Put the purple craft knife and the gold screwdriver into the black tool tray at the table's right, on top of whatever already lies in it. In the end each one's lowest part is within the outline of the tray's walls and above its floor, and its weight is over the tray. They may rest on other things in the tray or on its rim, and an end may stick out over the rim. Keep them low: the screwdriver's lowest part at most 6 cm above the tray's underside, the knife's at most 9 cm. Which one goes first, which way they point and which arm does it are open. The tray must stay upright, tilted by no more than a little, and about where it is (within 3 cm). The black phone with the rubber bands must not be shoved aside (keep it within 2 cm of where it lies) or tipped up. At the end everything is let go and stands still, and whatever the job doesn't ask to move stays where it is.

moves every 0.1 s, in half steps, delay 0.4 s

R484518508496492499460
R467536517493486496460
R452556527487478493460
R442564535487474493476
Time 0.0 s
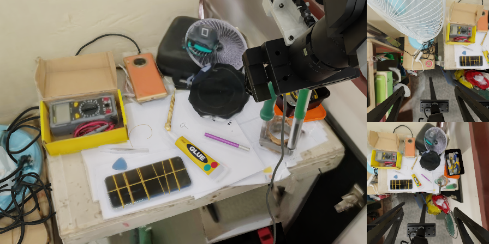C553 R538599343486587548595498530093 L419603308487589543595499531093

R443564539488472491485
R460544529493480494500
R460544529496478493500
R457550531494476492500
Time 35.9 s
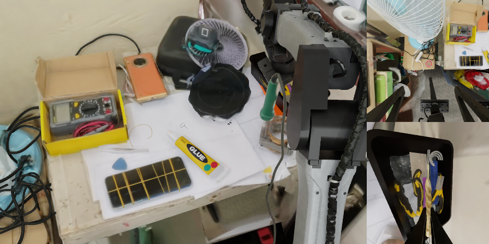C553 R567659402536588531585455528009 L419603308487589543595499531093

R497532495
R497530495
R497530495
R498534493
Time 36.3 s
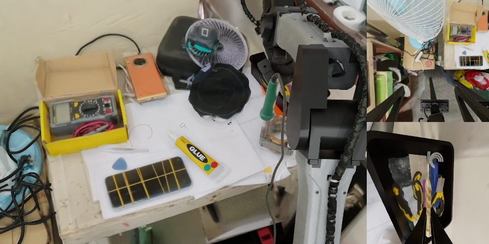C553 R567661402536587532585455527009 L419603308487589543595499531093

R498536493
R496540491
R500500500500500500492
R500500500
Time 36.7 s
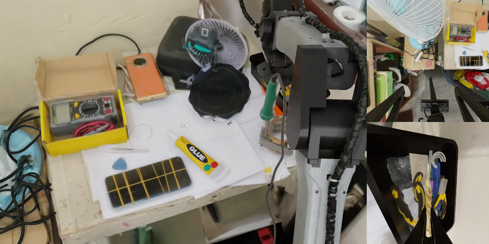C553 R567663403537587533585454527009 L419603308487589543595499531093

hold
hold
hold
hold
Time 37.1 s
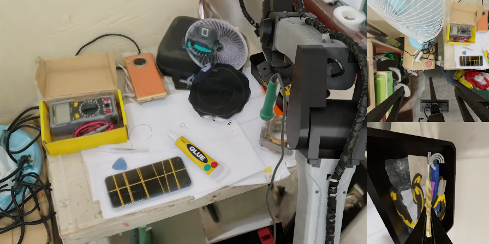C553 R567663403537586534584453526009 L419603308487589543595499531093

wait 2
R499502498500500500514
R499502498500500500513
R499502498500500500511
R499502498
R496502499
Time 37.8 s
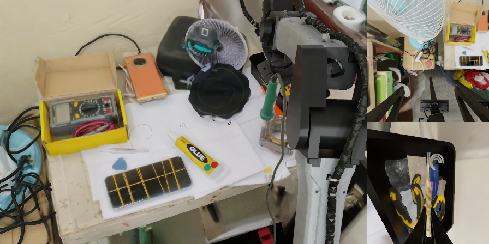C553 R567663403537586534584453526010 L419603308487589543595499531093

R496504499
R491490494
R486478490
R470452480501498504500
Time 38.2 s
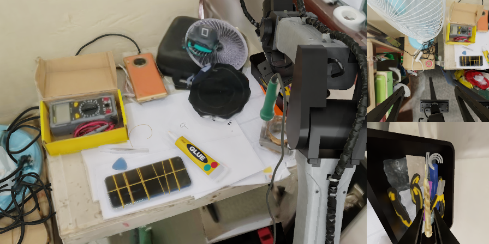C553 R567662403538586534584453526021 L419603308487589543595499531093

R457424473502498509500
R430390468506496516500
R404360470513494524500
R420380480514496520500
R412394474512498526500
R400412465509498531500
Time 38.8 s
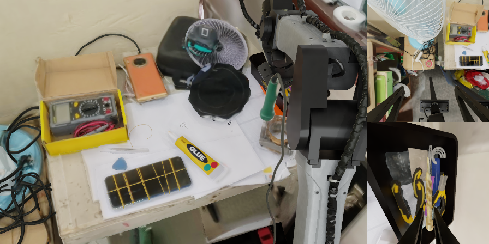C553 R566661400537588531585455528021 L419603308487589543595499531093

R417434467504500526500
R439444479506500518500
R472454487507502512500
R486466488506502508500
